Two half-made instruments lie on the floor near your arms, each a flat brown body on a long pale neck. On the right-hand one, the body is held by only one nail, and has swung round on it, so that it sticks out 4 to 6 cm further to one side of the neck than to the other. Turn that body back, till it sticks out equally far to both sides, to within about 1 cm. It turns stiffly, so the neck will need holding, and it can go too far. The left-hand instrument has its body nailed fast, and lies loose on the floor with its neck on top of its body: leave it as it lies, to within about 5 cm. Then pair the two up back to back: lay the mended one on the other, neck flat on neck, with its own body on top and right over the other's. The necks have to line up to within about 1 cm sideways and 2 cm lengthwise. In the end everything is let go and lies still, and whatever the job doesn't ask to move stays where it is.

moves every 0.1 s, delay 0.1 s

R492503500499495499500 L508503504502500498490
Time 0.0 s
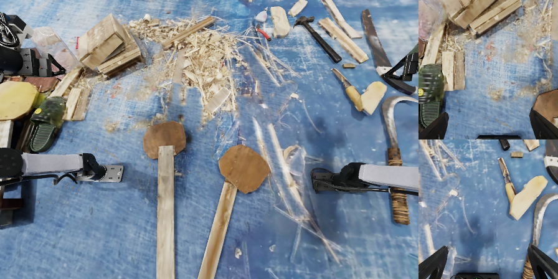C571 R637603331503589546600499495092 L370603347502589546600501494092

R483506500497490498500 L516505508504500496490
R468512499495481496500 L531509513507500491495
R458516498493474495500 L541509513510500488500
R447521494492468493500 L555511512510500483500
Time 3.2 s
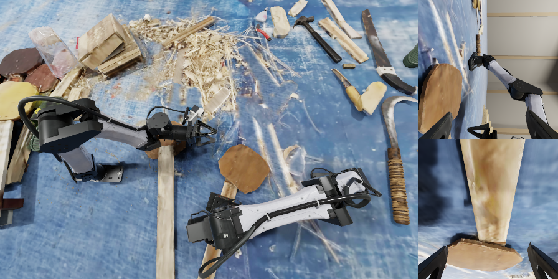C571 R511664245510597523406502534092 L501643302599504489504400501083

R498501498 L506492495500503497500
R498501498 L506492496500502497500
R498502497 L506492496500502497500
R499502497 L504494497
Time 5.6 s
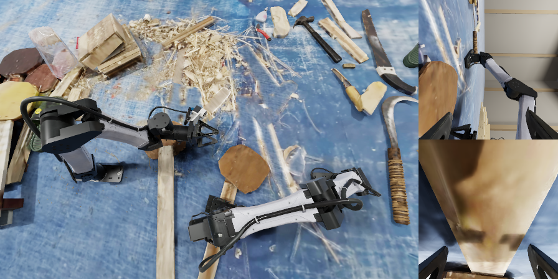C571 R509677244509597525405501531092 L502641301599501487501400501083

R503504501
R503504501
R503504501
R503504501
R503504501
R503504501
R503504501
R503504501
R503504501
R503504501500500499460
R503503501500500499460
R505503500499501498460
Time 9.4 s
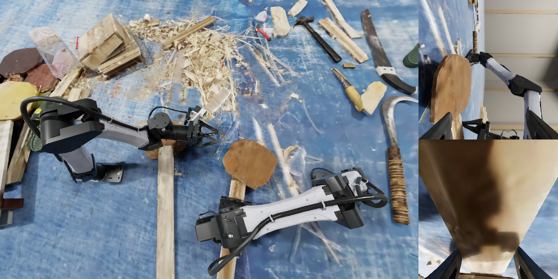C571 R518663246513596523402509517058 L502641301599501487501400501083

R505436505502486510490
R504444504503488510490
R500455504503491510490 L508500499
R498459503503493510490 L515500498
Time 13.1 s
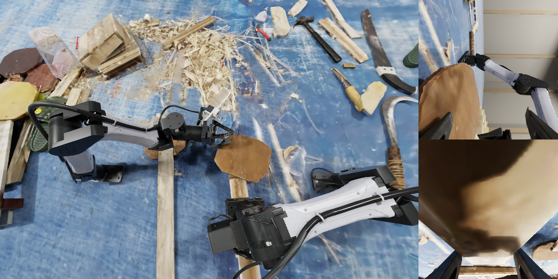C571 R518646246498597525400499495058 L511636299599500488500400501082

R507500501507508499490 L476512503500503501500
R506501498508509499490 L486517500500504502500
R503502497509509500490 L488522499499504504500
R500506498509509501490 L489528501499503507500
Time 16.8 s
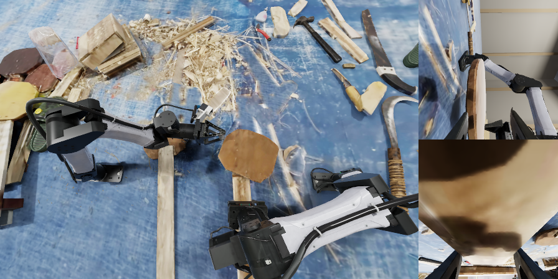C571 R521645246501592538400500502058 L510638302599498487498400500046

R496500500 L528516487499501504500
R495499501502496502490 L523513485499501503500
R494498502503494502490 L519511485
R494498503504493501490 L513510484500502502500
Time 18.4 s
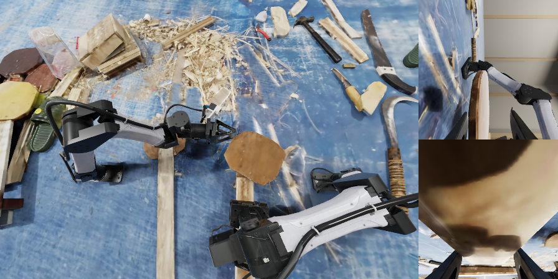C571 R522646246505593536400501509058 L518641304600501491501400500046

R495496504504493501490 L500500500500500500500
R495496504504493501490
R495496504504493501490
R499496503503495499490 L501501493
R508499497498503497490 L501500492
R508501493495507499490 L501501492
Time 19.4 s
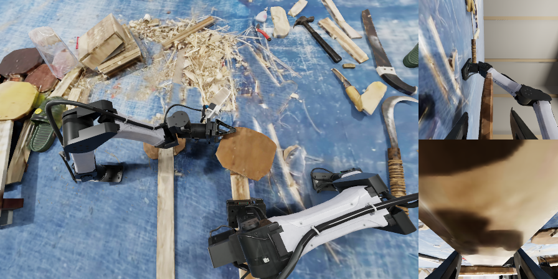C571 R520646247500592540400501499058 L518641304600501492501400500046

R501499498499504501490
R501499499
hold
hold
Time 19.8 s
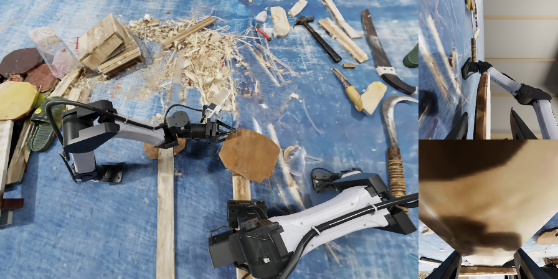C571 R520645247501592539400500503058 L518641304600501491501400500046

hold
hold
L501503500500500500525
L501505499500500500525
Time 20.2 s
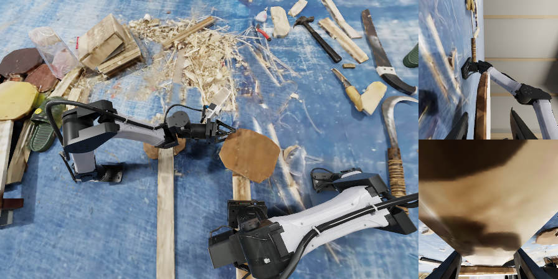C571 R520645247501592539400499503058 L518640304600500491500400500058

L503507496500501501512
L505510493499503502500
L504510493499502502500
L504509493499503502500
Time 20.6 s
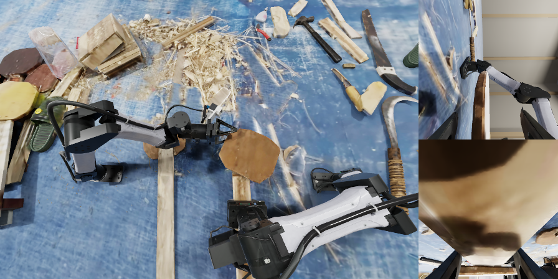C571 R520645247501592539400499503058 L518640303599499490499400500070

L504508493499503503500
L505508493499503503500
L505508492499503503500
L505509492499503503500
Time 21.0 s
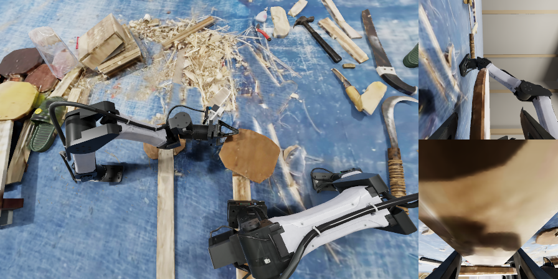C571 R520645247501592539400499503058 L520640301599499487499400500070

L503510494499502503500
L502511496499501503500
L501511498499500503500
L501511499499500503500
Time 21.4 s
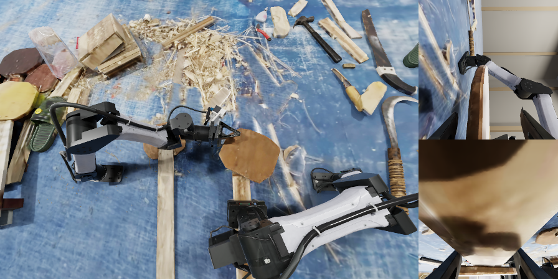C571 R520645247500592539400499503058 L520640299599499485499400500070

L501510500499500503500
L501510500499500503500
L501508500
L501504500
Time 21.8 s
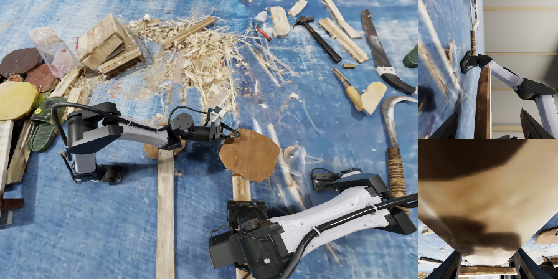C571 R520645247501592539400500503058 L521642299599501485501400501070

hold
hold
hold
hold
L500500500500500500460
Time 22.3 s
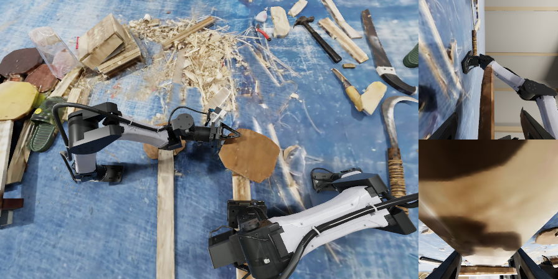C571 R520645247501592539400500502058 L521642299599502485502400501070

L500501500500500500460
L500501500500500500460
L500500500500500500469
L500499500500500500482
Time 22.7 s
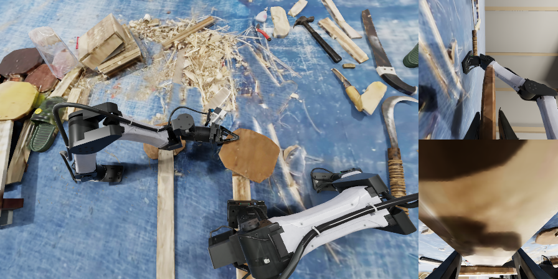C571 R520645247501592539400499503058 L521642299599502485502400501016

L499500500500500500487
L499500500500500500487
L499500500500500500487
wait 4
L497500500500497500490
L494499500500493500490
L490498499500488500490
L486497499501484501490
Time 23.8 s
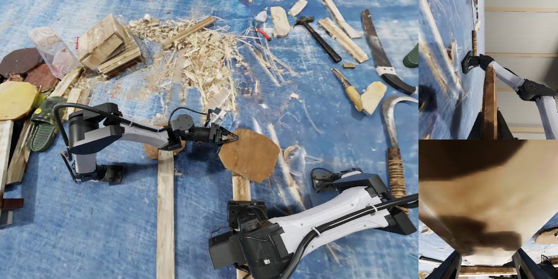C571 R520645246500592539400500501058 L520642298599501487501400502014

L485496501501480501490
R500500505 L484496504501478501490
R500501505 L484496504501477501490
R500501505 L484496503502476500490
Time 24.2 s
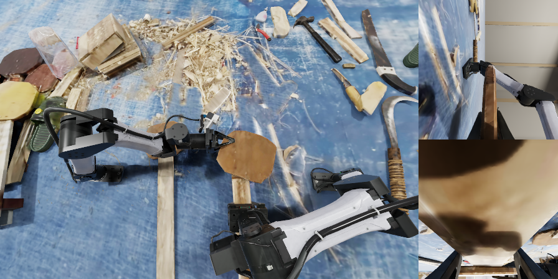C571 R520645245499592539400499500058 L516642297600502502502400503014

R500501505 L483496502502476500490
R500500505 L484496501502477500490
R499500505 L487495503503482501490
R499500505 L488495502503484500490
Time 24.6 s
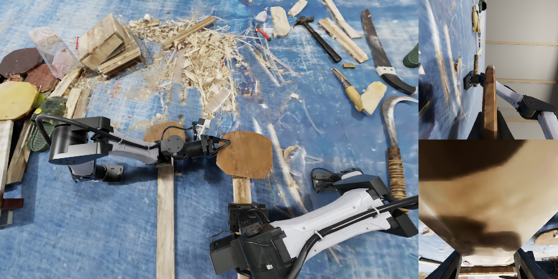C571 R521645245500592538400499503058 L513643296598502521501400504014

R499500503 L488495500503486500490
L487496498503486501490
L489496497503489501490
L489496497503489501490
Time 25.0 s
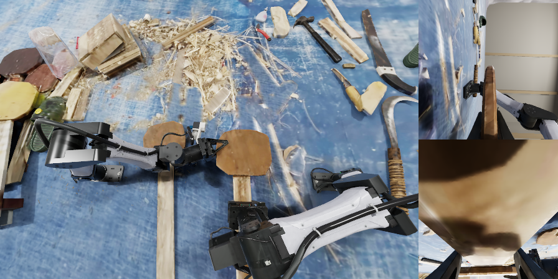C571 R521645246501592538400499504058 L510643296594502533501400503013

L489497496503489501490
L490497497503490501490
L491497498503493501490
L493497498503496501490
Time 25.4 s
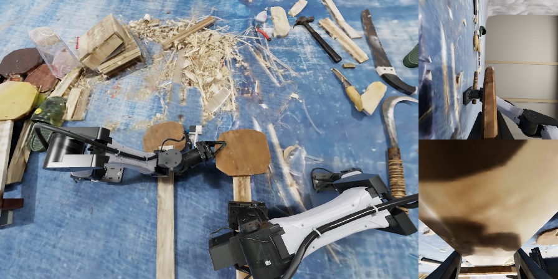C571 R521645246501592538400500503058 L509643295592502540500400503013

L495497499503497502490
L495497499503498502490
L496496499503498502490
L496497499503499502490
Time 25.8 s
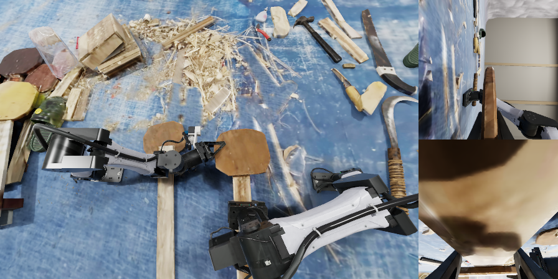C571 R520645246501592539400500502058 L508642295591501542500400503013

L498498498
R500501498 L499499498
R500501498 L500500497
R501501497 L500500497
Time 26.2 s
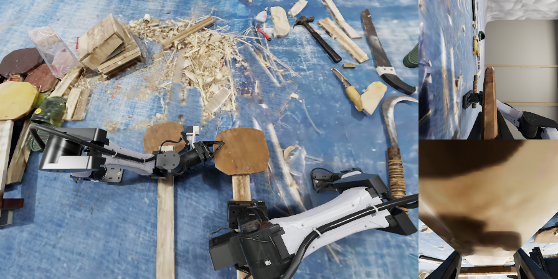C571 R520645247500592540400499502058 L507641296590501544500400501013

R501502497 L500500497
R501502497 L501501498
R501502497 L501500498
R501502497 L501500498
R501501498 L501500498
R501501498 L501500498
R501501498 L501500498
R501501498 L501500498500501500540
R501501498 L501500498500501500540
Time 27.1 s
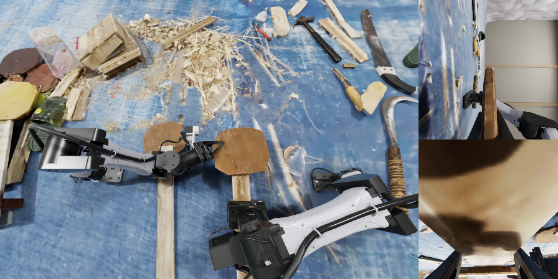C571 R520645247500592540400500501058 L507643295590503543504400499025

L501498501499500498540
R500495500 L499497509496498496540
R500494501500501503490 L499497510495497496533
R500494501500501503490 L499498508495498497513
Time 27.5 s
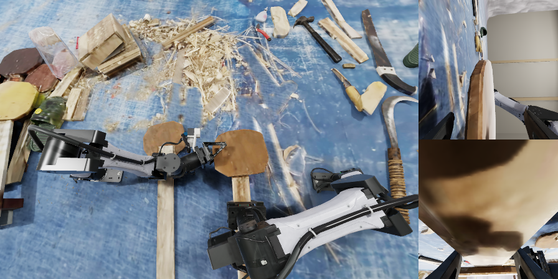C571 R520647246502592539400502500058 L508642292591502540504400497091

R500494501500501503490 L499499507496498497500
R501494501 L499499507497498498500
R501494501 L499501506
R501494502 L491501500
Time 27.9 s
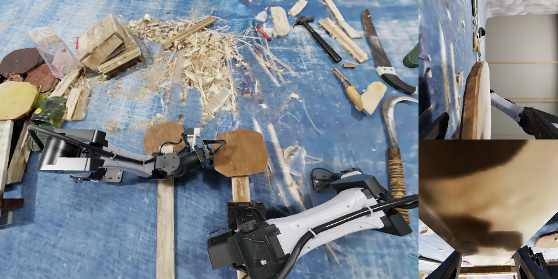C571 R520647246502592539400502501058 L508642293591501541501400500091

R500493501 L482500495
R500493501 L467497487
R500494501 L458487481
R500498501 L456483477498500504500
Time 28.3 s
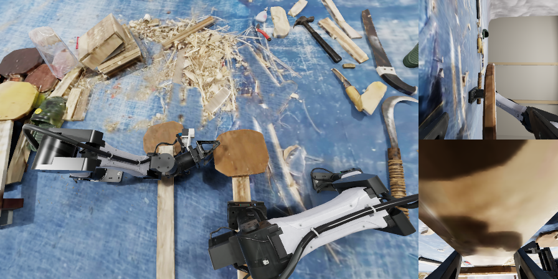C571 R520646246500592538400500501058 L499643291591504541504400501091

R500503501 L457485478495501510500
R498512502 L470486487491502516500
R496519503500499499490 L484486493487502519500
R493523507500497499490 L496486495485504520500
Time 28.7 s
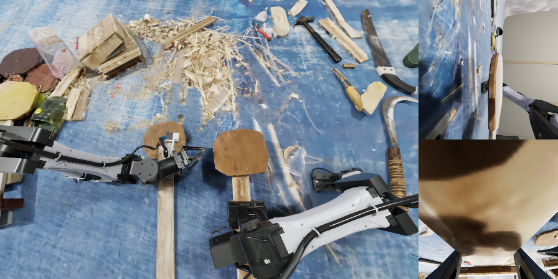C571 R520648246499592539400499501058 L486645287586531540531405507091

R492524511500495498490 L506477492482505517500
R488523515500492497490 L508475493481506516500
R485522517500490497490 L508478493481506518500
R482522518500488497490 L508481492482507519500
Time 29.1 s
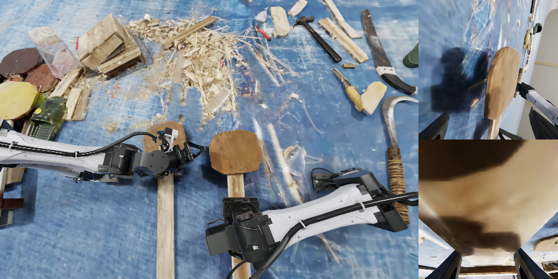C571 R515655250496593537400496499058 L484644287573562529559422521091

R482525518501487495490 L509483492482507520500
R482523518501486494490 L508492491482507522500
R481524518501486493490 L507497491482508524500
R479523518501486493490 L507496491483508524500
